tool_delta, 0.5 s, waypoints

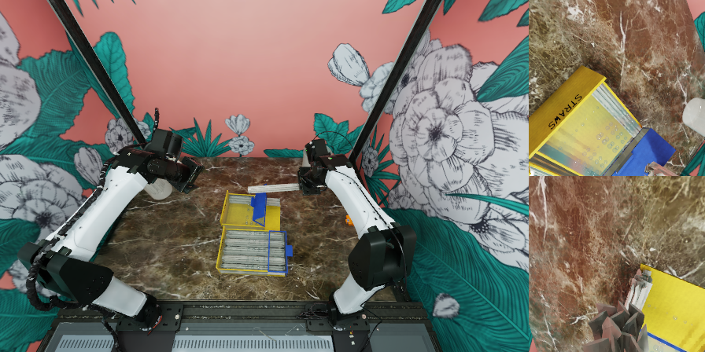R 146 607 451, -18 91 38, 8 40 -91, 8. L -223 538 432, 32 83 46, 54 -56 63, 60. Camera 799, 1 77 64, 100 -1 0

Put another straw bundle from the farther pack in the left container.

R427450489530496503497 L475533490481493463501
